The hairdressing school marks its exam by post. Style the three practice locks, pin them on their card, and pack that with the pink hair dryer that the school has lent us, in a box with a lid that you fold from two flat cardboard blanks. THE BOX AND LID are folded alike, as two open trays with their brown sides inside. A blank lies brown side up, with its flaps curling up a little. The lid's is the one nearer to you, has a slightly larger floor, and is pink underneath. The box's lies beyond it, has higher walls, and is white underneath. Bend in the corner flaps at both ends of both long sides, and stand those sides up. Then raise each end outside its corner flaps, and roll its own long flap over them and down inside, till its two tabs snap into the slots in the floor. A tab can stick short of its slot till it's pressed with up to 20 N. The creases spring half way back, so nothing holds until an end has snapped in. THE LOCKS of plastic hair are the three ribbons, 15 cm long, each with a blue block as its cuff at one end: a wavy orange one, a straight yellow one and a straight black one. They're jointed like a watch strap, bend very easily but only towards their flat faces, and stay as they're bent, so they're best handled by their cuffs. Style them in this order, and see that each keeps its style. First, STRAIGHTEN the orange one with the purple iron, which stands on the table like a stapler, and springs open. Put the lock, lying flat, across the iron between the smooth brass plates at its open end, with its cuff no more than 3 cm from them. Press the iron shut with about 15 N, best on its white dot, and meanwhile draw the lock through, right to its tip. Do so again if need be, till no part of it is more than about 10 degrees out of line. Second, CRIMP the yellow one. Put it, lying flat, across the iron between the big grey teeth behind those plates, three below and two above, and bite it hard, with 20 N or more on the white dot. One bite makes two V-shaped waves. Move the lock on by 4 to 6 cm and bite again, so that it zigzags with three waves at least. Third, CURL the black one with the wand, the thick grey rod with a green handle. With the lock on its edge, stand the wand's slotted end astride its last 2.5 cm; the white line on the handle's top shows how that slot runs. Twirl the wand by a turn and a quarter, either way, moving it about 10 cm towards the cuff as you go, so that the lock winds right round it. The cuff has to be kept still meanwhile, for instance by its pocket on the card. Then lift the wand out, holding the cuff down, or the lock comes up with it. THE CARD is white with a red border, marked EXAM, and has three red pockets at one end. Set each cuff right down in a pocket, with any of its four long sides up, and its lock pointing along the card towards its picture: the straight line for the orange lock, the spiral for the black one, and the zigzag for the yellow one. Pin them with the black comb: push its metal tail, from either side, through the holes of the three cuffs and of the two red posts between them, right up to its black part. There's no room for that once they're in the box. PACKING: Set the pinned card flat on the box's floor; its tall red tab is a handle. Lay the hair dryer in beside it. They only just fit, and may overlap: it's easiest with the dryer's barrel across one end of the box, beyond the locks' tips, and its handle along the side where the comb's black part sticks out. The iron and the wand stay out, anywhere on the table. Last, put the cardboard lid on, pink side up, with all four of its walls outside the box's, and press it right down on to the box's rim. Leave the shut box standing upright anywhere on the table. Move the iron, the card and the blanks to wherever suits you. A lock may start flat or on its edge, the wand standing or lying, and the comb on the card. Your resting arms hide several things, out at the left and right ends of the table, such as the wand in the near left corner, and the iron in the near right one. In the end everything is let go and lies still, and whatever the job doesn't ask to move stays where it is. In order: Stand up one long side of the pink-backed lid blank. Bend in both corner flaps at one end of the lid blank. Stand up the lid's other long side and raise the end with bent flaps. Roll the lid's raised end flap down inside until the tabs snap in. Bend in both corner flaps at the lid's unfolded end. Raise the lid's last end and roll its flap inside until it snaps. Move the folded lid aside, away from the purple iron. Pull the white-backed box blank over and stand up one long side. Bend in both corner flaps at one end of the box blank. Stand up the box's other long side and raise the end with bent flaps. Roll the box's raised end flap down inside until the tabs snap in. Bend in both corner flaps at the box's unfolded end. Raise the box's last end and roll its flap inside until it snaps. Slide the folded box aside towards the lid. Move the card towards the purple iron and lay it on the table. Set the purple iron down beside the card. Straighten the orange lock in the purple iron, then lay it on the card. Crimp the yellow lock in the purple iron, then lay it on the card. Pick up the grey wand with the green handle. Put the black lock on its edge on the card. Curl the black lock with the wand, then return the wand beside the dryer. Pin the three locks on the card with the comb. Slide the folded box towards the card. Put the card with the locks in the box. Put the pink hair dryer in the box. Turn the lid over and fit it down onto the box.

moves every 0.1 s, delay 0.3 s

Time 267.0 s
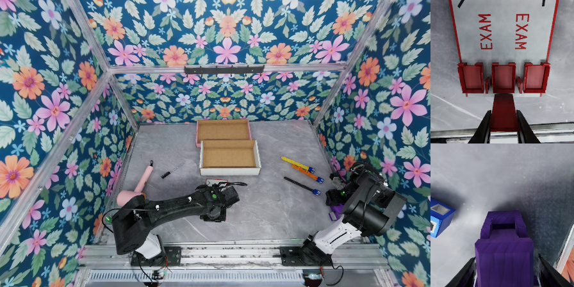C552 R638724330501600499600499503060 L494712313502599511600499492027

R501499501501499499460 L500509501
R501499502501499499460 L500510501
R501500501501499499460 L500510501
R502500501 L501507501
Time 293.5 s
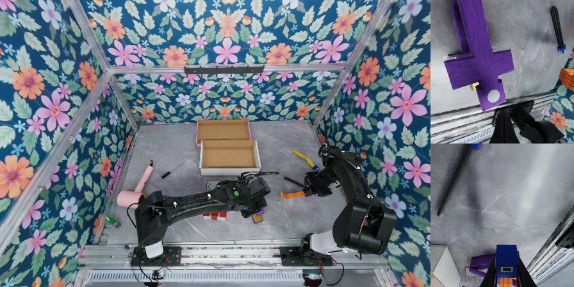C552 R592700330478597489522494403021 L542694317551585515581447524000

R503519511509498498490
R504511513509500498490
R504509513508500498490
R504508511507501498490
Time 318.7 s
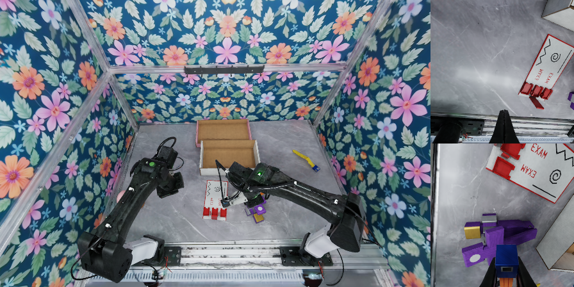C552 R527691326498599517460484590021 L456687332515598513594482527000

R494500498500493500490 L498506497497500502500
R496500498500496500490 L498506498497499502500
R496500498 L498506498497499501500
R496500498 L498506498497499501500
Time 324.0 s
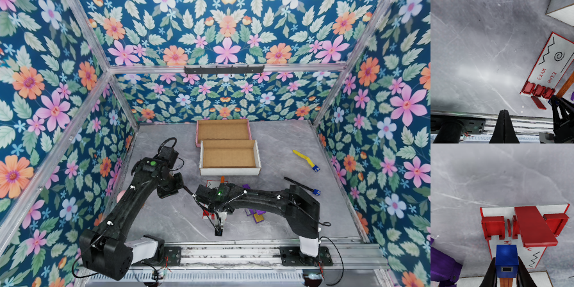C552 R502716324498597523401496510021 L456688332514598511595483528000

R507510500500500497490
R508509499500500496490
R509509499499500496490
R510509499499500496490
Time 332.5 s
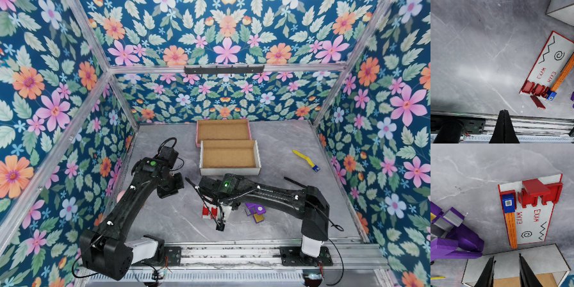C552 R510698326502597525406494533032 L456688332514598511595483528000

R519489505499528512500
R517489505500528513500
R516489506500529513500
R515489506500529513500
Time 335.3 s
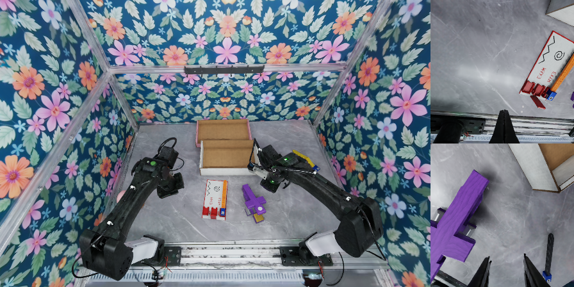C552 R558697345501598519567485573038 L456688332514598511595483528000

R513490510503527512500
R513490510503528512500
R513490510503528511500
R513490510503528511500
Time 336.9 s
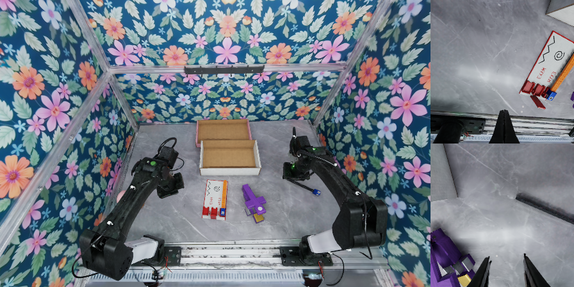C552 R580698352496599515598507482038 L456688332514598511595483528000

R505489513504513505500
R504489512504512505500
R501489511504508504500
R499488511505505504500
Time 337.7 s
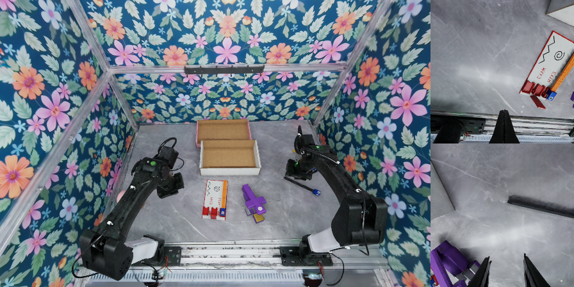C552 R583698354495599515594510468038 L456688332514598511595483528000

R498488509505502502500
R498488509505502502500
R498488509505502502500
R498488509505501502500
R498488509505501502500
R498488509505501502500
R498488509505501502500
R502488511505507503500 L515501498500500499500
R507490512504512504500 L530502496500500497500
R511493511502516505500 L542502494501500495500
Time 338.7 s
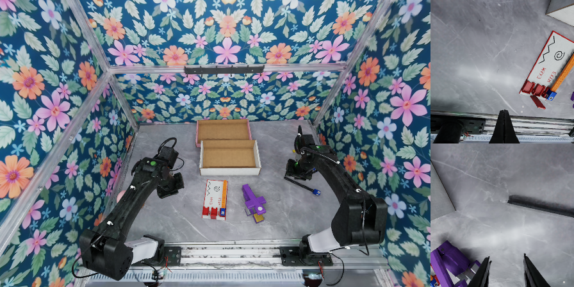C552 R583697354494598516594511467038 L456688332514598511595483528000

R512496510501517505500 L547503494501498494500
R511498510500517506500 L547504496501496494500
R510498509499518506500 L547504497500495494500
R510498509500518506500 L547504498500495494500
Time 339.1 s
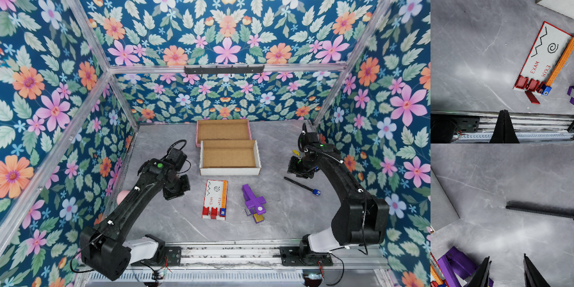C552 R586695357494598519589514456038 L466688329517598510595481524000

R510497508499518505500 L547502499501495493500
R511497507499518505500 L549500500502495492500
R511497508499518505500 L550497501503495492500
R512498507499519505500 L552496502504495492500
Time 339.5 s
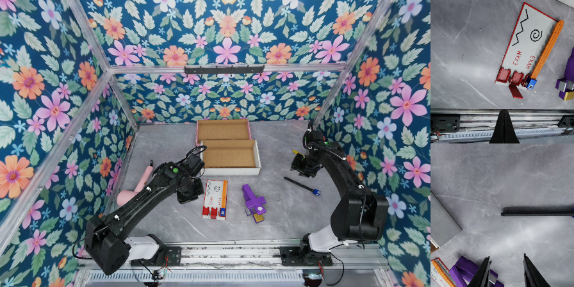C552 R590696359492598518579517441038 L480691326520598508595479524000

R511499506499519505500 L553494502504495491500
R511498506499519506500 L553494502504495491500
R511498507498518506500 L553494502503496491500
R512498507498518505500 L554494502503496491500
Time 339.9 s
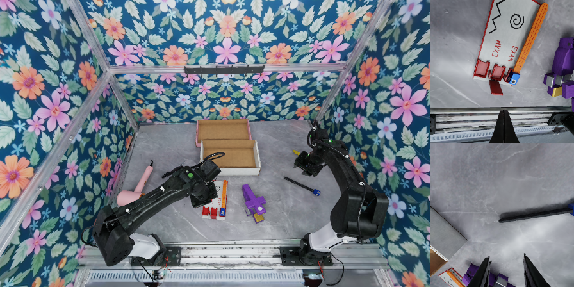C552 R595695361492598519564520426038 L495693323525596508593474525000

R511498507498518505500 L554494501503497491500
R511499505498518505500 L554494500503497491500
R511499505498519505500 L554494499503497491500
R512499506498519505500 L554494499503497491500
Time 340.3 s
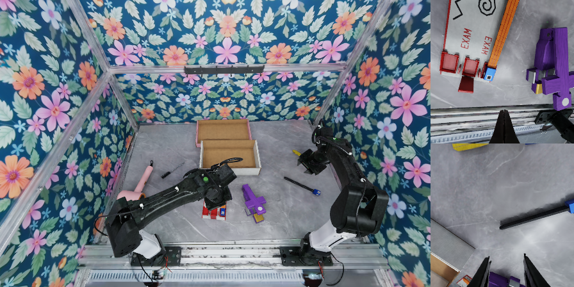C552 R599695363491598519549521416038 L510694321530595509592469525000

R512499506498519505500 L555494498503497491500
R512499506498519505500 L555494498503497490500
R512499505498519505500 L555494498503497490500
R512499505498519506500 L554495498502498491500
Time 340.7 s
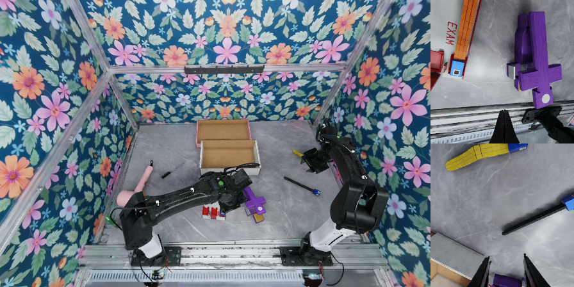C552 R603695365490598519534521408038 L523694319534594510590465525000

R512499506497518506500 L555494498502498491500
R514499506497521506500 L540494499502498492500
R515499507497523506500 L525494500502498494500
R517500506496526507500 L512493501502498496500
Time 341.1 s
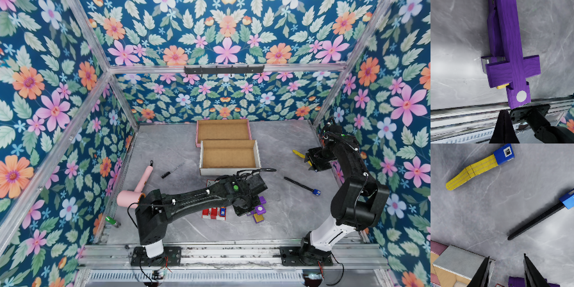C552 R607695367489598519516521404038 L537695318539591511588460526000

R518500507496527507500 L510493502502499496500
R518500507495528508500 L510493502502499497500
R517500506495527508500 L510493501501499497500
R517500506495527508500 L510493501501499497500
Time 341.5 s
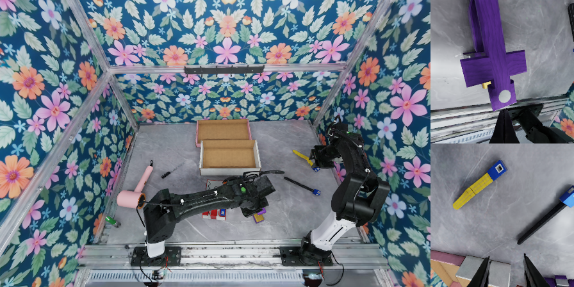C552 R613695370489597520492519402038 L541695317541591511587458526000

R517501505495528508500 L509495501501500497500
R517501505495528508500 L508496500
R516501505495528508500 L508496500
R516502505494527508500 L508496500
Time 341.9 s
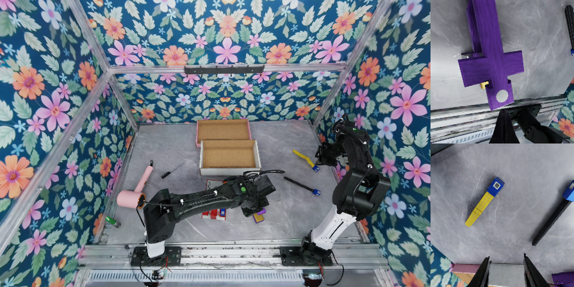C552 R620695373488597520465515407038 L542695318541590512586457527000

R515502504494527508500 L508496500
R514505503494525507500 L508497500
R512507501494523507500 L508496500
R511512501495521507500 L508496500
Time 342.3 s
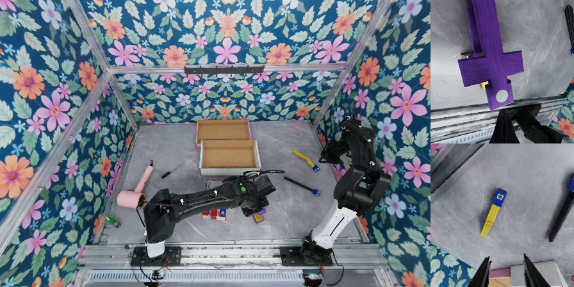C552 R627695377487597521439509421038 L542695318541590512586457527000

R510517502495520506500 L508497500
R507525501496515505500 L508497500
R504528502497510503500 L508496500
R502529501498506502500 L507497500
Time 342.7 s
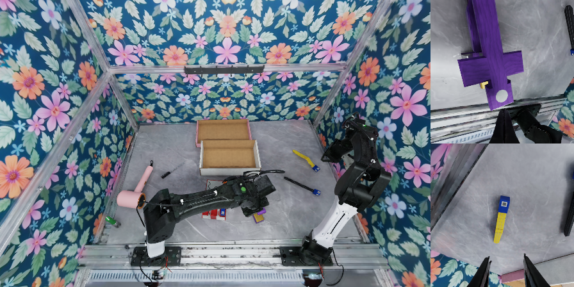C552 R631698378486597520424502435038 L542695318542590512586457527000

R500529499498504502500 L507497500
R500526499499503502500 L507497500
R500522498 L507497500
R500519499 L507497500
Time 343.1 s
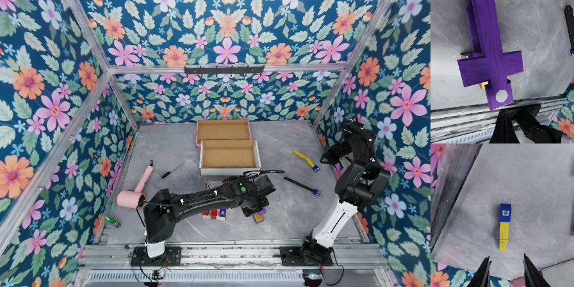C552 R632705378486597520421501439038 L542695318542590512586457527000

R500517498 L507497500
R499517497 L505497500
R499519496497501501500 L503498500
R498518496497501501500
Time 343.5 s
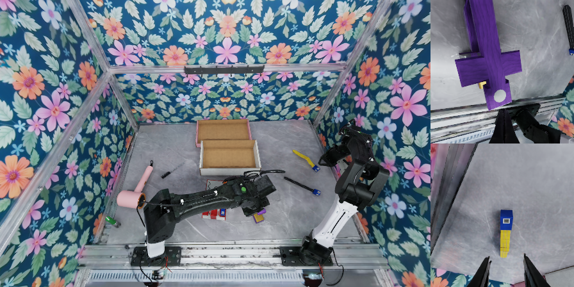C552 R632708379486597522420502440038 L543694318543590512586455526000

R498515496497501501500
R498512495497501501500
R498510495497501501500
R498510495497500501500
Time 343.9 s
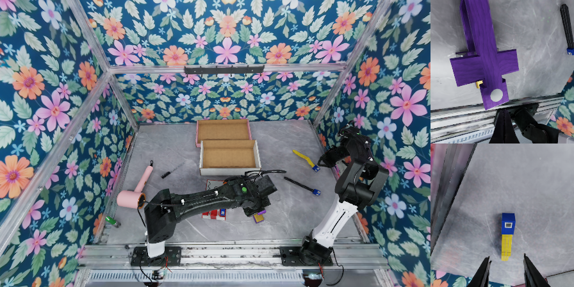C552 R632710379486597522420502440038 L543694318543589512585455526000

R497510494496500502500
R497510494496500502500
R497510494496500502500
R497508494497500501500
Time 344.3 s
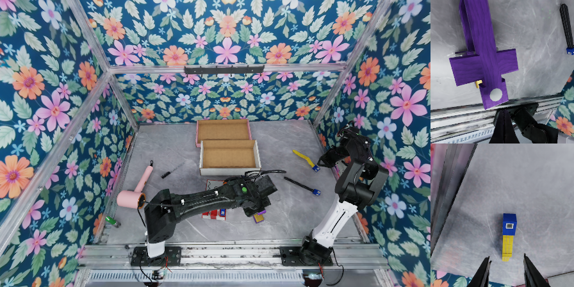C552 R632710380486596522420502440038 L544694317543589512585455526000

R497507494497500501500
R497507494497500501500
R497507494497500501500
R497507494497500501500
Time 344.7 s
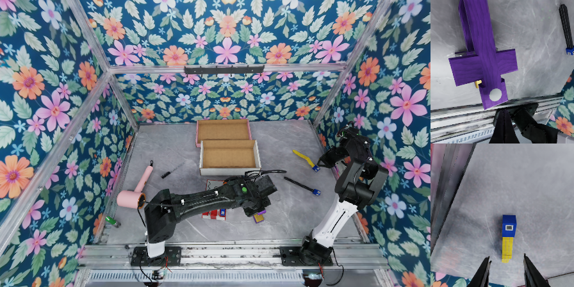C552 R632711379486597522420502440038 L544694318543589513585455526000

R497507494497500501500
R498506495497500501500
R498505496
R499504497
R499503497
R499503497
R499503497
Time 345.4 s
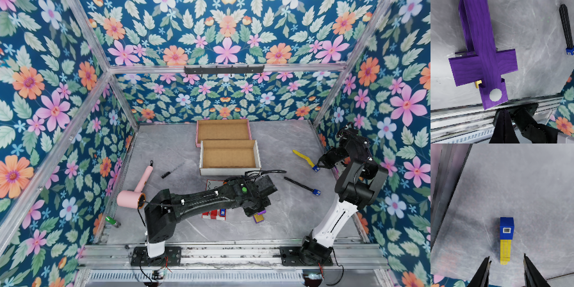C552 R632712379485597520420500440038 L544694318543589513585455526000

R499503497
R499503497
R499503497
R499503498
R499501498
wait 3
R498510502500501500500
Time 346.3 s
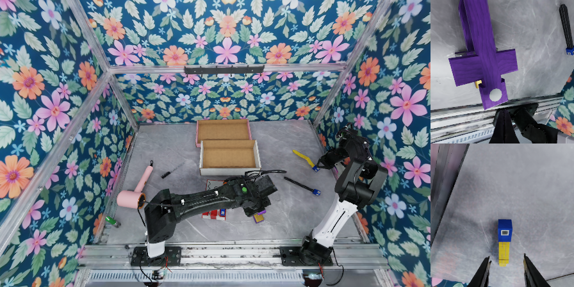C552 R632713378485597519420499440038 L544694318543589513585455526000

R497517504
R498520506
R500519509
R500515510503501499500
R500512510503501498500
R500507509503501498500
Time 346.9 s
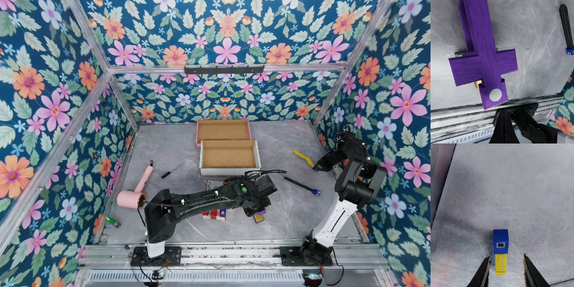C552 R631719377483597517419496441038 L544694318543589513585455526000

R500506509503501498500
R500507508
R500508507
R500509507
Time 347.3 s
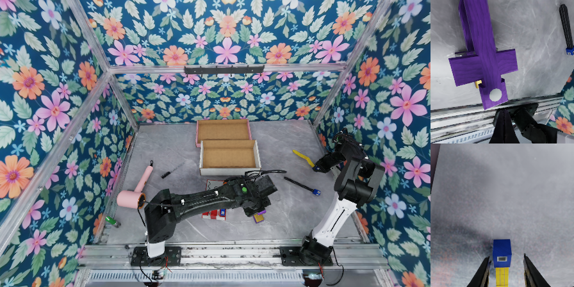C552 R631722378484597518419498442038 L544694318543589513585455526000

R500508506
R500506506
R500503506
R500501506
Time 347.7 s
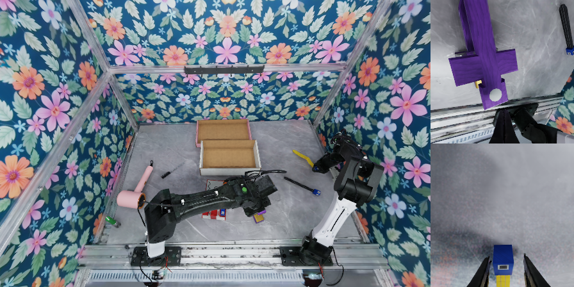C552 R631725379484597519419498442038 L544694318543589513585455526000

R500500505
R500500504
R500500504
R500500504
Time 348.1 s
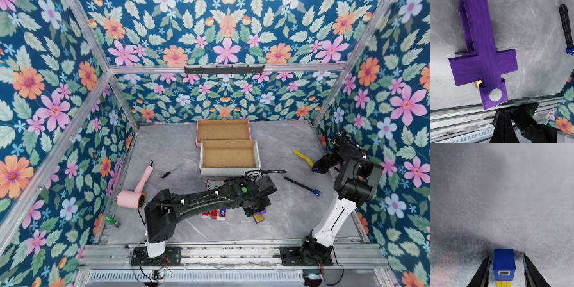C552 R631725379484597519419499442038 L544694318543589513585455526000

R500500504
R500500504
R500500504
R500500504
R500500504
R500500504
R500500502
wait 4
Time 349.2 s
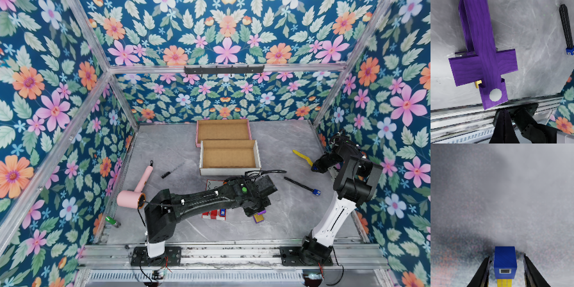C552 R630725380485597520419499442038 L544694318543589513585455526000

hold
hold
R501500500500500500461
R501500500500500500461
R500500500500500500480
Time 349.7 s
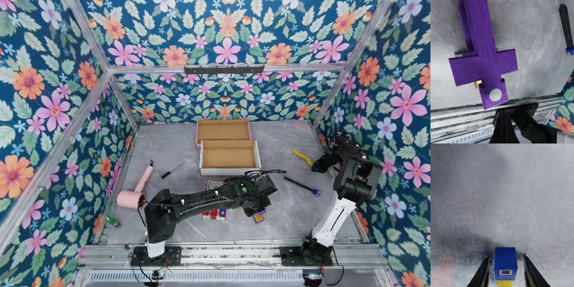C552 R631725380485597520419500442038 L544694318543589513585455526000

R500500500500500501480
R500500500500500501480
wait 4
R496492498
R491483495
R484475488500497500490
R477466481500493500490
R473456479501489499490
R474449481503487499490
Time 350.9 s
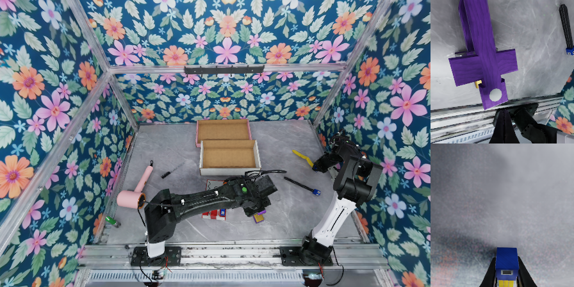C552 R630725379485597519419498442021 L544694318543589513585455526000

R482443486504489499490
R489441489502492499490
R491442490502492500490
R491442490503491499490
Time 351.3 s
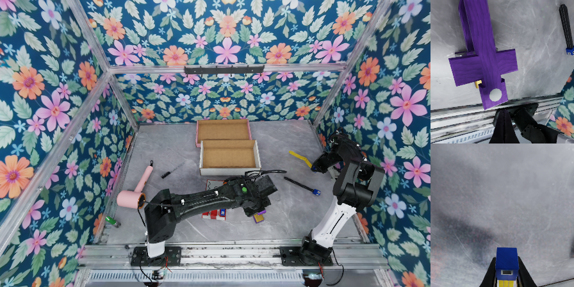C552 R623714373484597517424499435021 L544694318543589513585455526000

R486453482502486499490
R482462475501482499490
R479472471502477499490
R476479468502474499490
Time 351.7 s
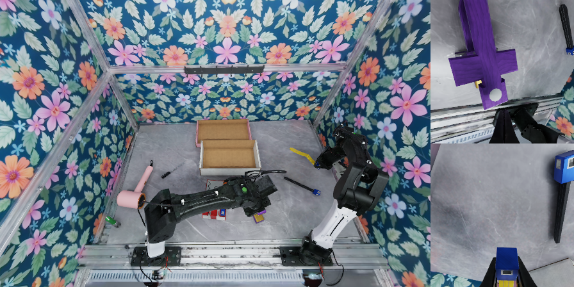C552 R621702371483597515428498430021 L544694318543589513585455526000

R474485465502471499490
R474487465502470499490
R475488466503470499490
R476489466503470499490
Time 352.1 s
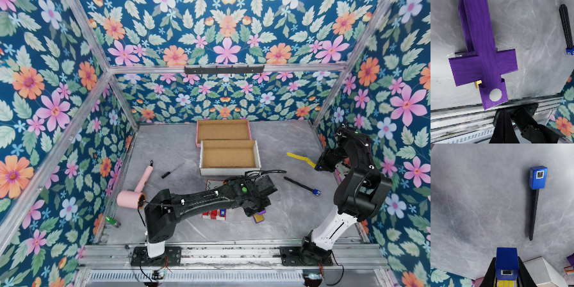C552 R616698362481598510444497417021 L544694318543589513585455526000

R477489466503470500490
R477489467503469500490
R477490466503469500490
R476491465503469501490
